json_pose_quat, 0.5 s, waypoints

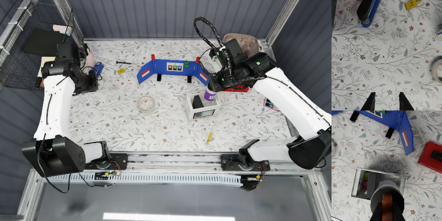R 256 -156 227, 45 18 -87, 36 -93 -1, 11. L 257 344 200, 41 6 -91, 15 -99 0, 28. Camera -196 23 840, 47 2 -88, 1 -100 -1
{"right": {"position": [0.256, -0.156, 0.227], "rotation": [0.049, -0.952, -0.176, -0.245], "gripper": 0.011}, "left": {"position": [0.257, 0.344, 0.200], "rotation": [0.013, -0.974, -0.072, -0.214], "gripper": 0.028}}

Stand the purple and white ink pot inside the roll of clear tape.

{"right": {"position": [0.268, -0.043, 0.259], "rotation": [0.110, -0.872, -0.416, -0.232], "gripper": 0.000}, "left": {"position": [0.257, 0.344, 0.202], "rotation": [0.014, -0.974, -0.072, -0.216]}}
